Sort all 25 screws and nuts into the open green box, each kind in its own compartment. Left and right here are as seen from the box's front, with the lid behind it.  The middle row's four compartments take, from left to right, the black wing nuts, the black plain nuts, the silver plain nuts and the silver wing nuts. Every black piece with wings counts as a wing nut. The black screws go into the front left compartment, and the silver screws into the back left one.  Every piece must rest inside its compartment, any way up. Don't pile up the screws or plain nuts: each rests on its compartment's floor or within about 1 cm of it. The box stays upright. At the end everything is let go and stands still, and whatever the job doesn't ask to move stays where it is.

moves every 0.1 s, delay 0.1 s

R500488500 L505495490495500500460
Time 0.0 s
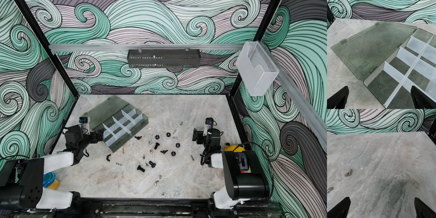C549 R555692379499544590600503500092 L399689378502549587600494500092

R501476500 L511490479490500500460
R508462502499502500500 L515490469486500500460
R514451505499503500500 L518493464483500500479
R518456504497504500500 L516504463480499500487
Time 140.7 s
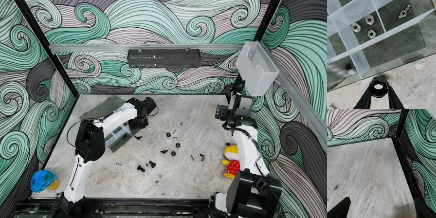C549 R580654382516563576598500479092 L455694383475595521589514543025

L452474504503481502490
L453478503502482503490
L454483501501482503490
L457486500500483504490
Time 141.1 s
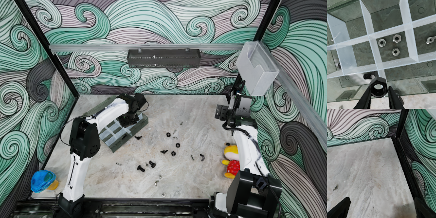C549 R580654382516563576598500479092 L441692386469594516579517559025

L461487498500485503490
L469488498500487503490
L476492497499490503490
L482495496498491503490
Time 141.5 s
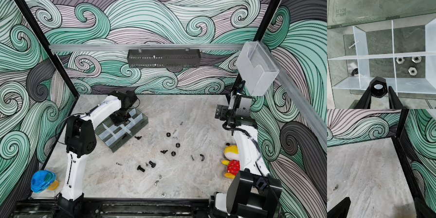C549 R580654382516563576598500479092 L429692388464593510570519569025

L486498497497492502490
L488500498497493502490
L489501498497494502490
L490501497496494502490
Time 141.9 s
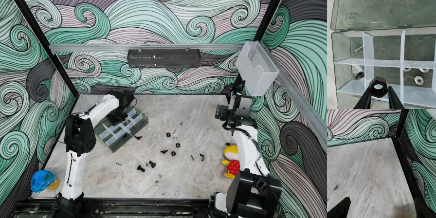C549 R580654382516563576598500479092 L424692388462592506565522573025

L492499497497495502490
L492499498497495502490
L492499496497495502490
L494497496498496502490
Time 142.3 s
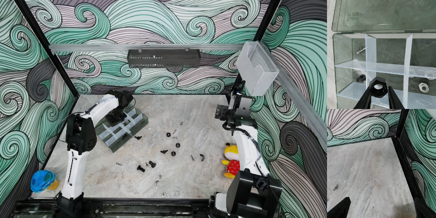C549 R580654382516563576598500479092 L422694389461592502562524575025

L496496496498497501490
L498495496499498501490
L498495496
L498495496
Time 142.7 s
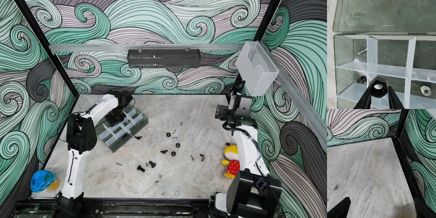C549 R580654382516563576598500479092 L421695388461592501561525575025

L498495496
L498495496
L498495496
L498495497
L499495498
L499495499
L500496500
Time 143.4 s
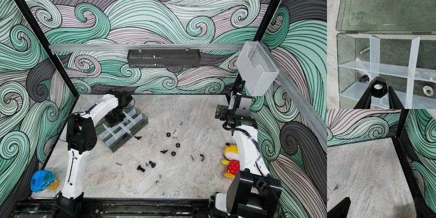C549 R580654382516563576598500479092 L421694387460592499560527576025

L500497501
L500497501
L500497501
L500497501
L500497501
L500497501
L500497501
L500497501
L500497501
L500497501
hold
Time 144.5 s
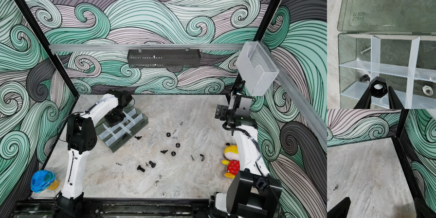C549 R580654382516563576598500479092 L421694388460592500560526576025

hold
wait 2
L501510500
L501517500
L501523499
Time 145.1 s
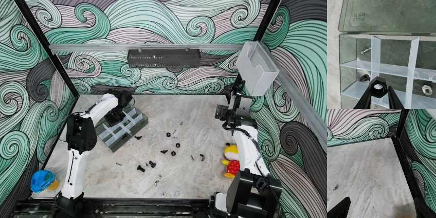C549 R580654382516563576598500479092 L421694388460592500560526576025

L502524499
L503521501
L503517503
L503519502
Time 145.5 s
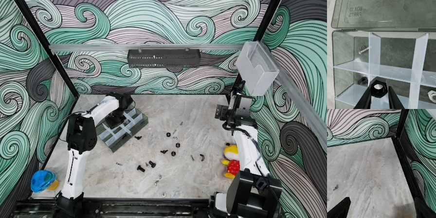C549 R580654382516563576598500479092 L420698387459591499559528576025

L503521501
L504524501
L504527500
L504526500499499497490
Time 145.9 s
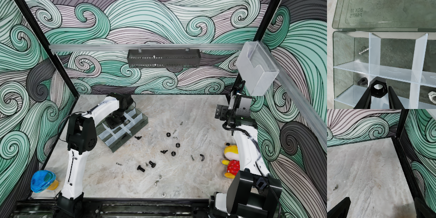C549 R580654382516563576598500479092 L420699387457590501559527576025

L504521500
L504513500
L504510499
L504510499
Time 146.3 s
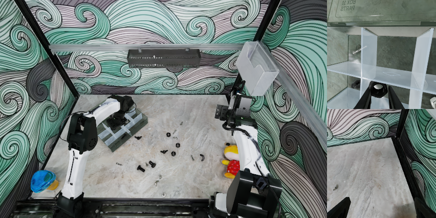C549 R580654382516563576598500479092 L420703387458591500559527576025

L504510499
L504510499
L504510499
L504510499
L504510499
L503509498
L502506497
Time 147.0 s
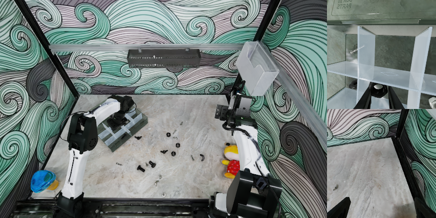C549 R580654382516563576598500479092 L421704388459591501559526576024

L501504497
L500502498
L500502498
L499502498
L500502498
L500501498
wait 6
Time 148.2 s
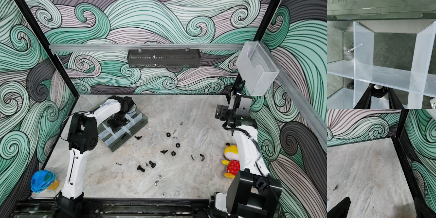C549 R580654382516563576598500479092 L422705387460592500559526576024

hold
hold
L500500500500500500514
L500500500500500500508
L500500500500500500506
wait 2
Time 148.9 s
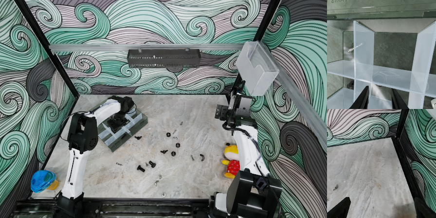C549 R580654382516563576598500479092 L422705387460592500559526576032

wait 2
L500488500501501500500
L500476500503501500500
L500455500505502499500
L500435500508502499500
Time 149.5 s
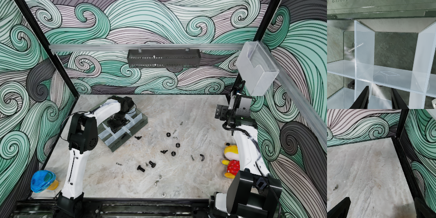C549 R580654382516563576598500479092 L421705387460591499559527576032

L505435488510503496500
L510443475510503494500
L510462467507503495500
L517482466505503493495
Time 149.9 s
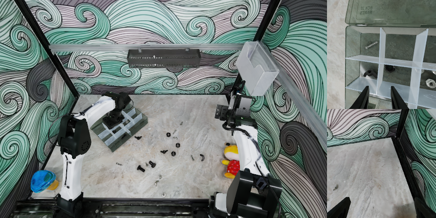C549 R580654382516563576598500479092 L421689379462592504561521577032

L521494467505502492495
L521498466505501491500
L522494467507500490500
L523493468508500489500
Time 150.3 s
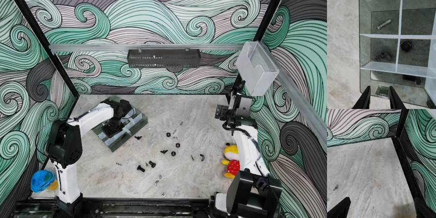C549 R580654382516563576598500479092 L424692367466594503563521575027

L522493469508500489500
L522495468508500489500
L523496467507499489500
L522497467507499489500
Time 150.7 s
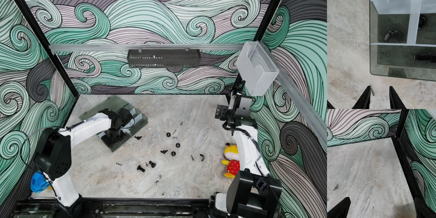C549 R580654382516563576598500479092 L429693352473596505565514575027

L523498466506499489500
L522499467506499489500
L521499469506499490500
L517498480505499491500
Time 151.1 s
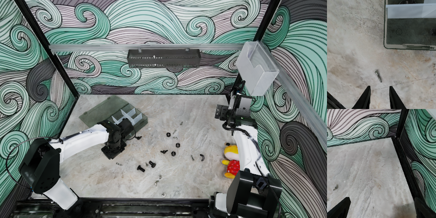C549 R580654382516563576598500479092 L434695341479597507566509575027

L512503491505498493500
L508508499504498494500
L506511500504499495500
L507509501504500495500
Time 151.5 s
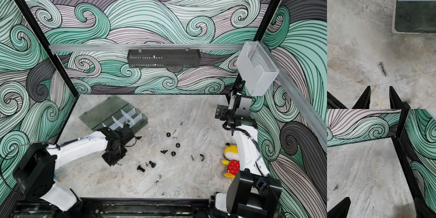C549 R580654382516563576598500479092 L435698336482598507565506576027

L508507503504501495500
L508505503504501495500
L507505503504501496500
L507505502503501497500
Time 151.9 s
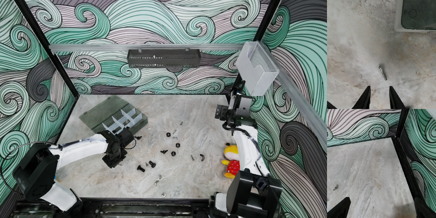C549 R580654382516563576598500479092 L435702335484598508564504576027

L507504502503501497500
L507503502503501497500
L506502502502501497500
L505500502502501498500
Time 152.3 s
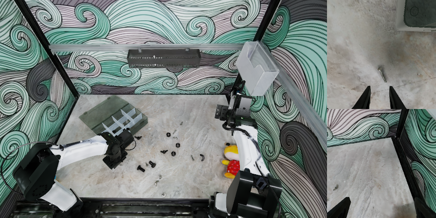C549 R580654382516563576598500479092 L435704335485598509564503577027

L505499502502501498500
L505499501
L504498501
L504498501
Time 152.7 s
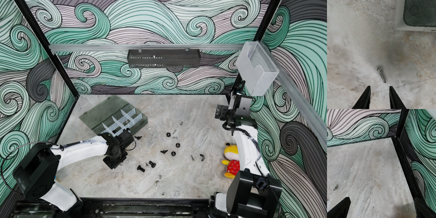C549 R580654382516563576598500479092 L436704335485598510564502577027

L504498501
L504498501
L504498501
L504498501
L504498501
L503498501
L502498501
L501498501
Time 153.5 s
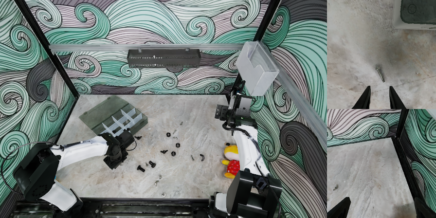C549 R580654382516563576598500479092 L436704335486598510565501576027

L501498500
L501498500
L501498500
L501498501
L501498501
L501498501
L501498501
L501498501
L501498501
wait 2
L500506501
L499511501500499499500
L498516501
L497517501
L497516501499498501500
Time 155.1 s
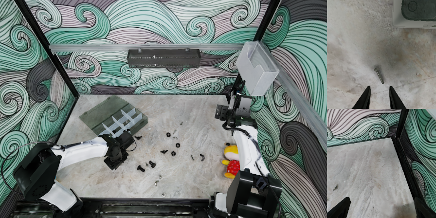C549 R580654382516563576598500479092 L437707336488599512565499576027

L497516501
L496516501
L496516500
L495516500499497501500
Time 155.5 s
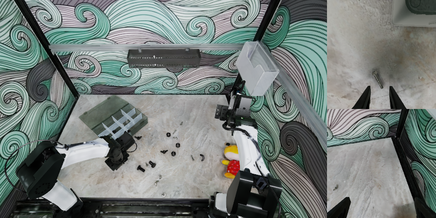C549 R580654382516563576598500479092 L437709336488599512565499576027

L495512501499497501500
L495509501499497501500
L495507500
L495507499
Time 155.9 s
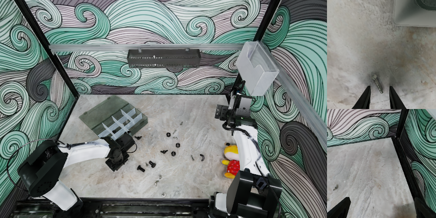C549 R580654382516563576598500479092 L437711336488599512564498577027

L495507499498498502500
L495507499498498502500
L495506499498498502500
L495506499498498502500
L495506499498498502500
L495506499498498502500
L495506499498498502500
L495506499498498502500
L495505499
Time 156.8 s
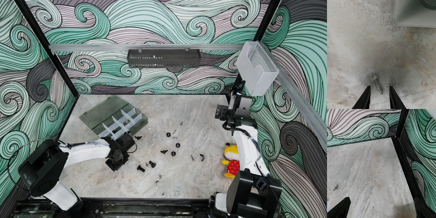C549 R580654382516563576598500479092 L437712336488599512564499577027

L497503499
L498501500
L498501500
L498501500500500501474
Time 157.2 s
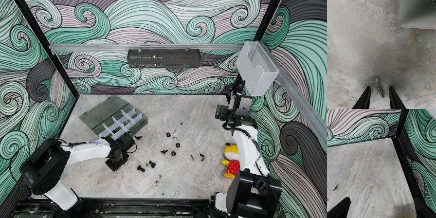C549 R580654382516563576598500479092 L436713336487599511563500578027

L498501500500500501474
L498501500500500501490
hold
hold
